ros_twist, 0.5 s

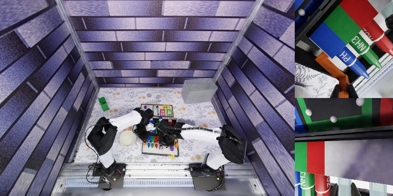R 150 -31 51, 0 31 -95, -25 -92 -30, 17. L 158 86 80, -32 -16 -93, -68 -65 34, 14. Camera -143 68 886, 65 0 -76, 0 -100 0

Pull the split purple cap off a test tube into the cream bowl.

right_twist: {linear: {x: -0.051, y: 0.005, z: 0.037}, angular: {x: 0.00, y: 0.00, z: 0.00}}
right_gripper: {position: 0.014}
left_twist: {linear: {x: 0.000, y: 0.000, z: 0.000}, angular: {x: 0.00, y: 0.00, z: 0.00}}
left_gripper: {position: 0.000}
